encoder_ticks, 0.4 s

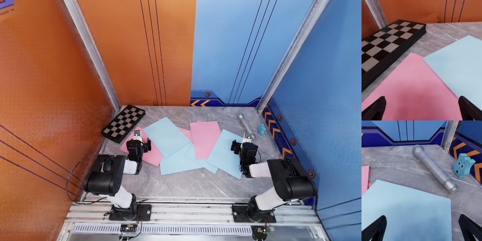R joints 5 89 19 46 21 4, 371 -330 76, 89 -28 -37, -27 -96 7, 93. L joints -3 91 21 48 -11 1, 384 318 73, 91 16 -38, 13 -99 -9, 93. Camera -140 54 873, 65 1 -76, 1 -100 0
2110,3062,2263,2575,2287,2099,93,2015,3085,2282,2589,1918,2054,93

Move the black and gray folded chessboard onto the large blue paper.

2110,3062,2263,2575,2287,2099,93,2048,3060,2287,2555,1907,2186,60
